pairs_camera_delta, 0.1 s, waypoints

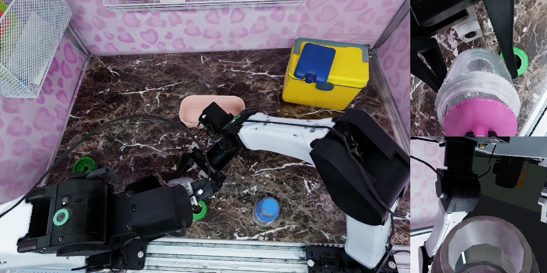R -47 125 561, -71 70 -10, 70 67 -25, 66. L -75 130 495, 26 6 97, 35 92 -15, 10. Camera 699, -8 -46 -88

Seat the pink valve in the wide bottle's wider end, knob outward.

R: position x=+0 y=+0 z=+0 rotation rx=+0.5 ry=-0.3 rz=+0.0 grip=-41 | L: position x=+3 y=-1 z=+9 rotation rx=+0.1 ry=+0.2 rz=-0.1 grip=-5
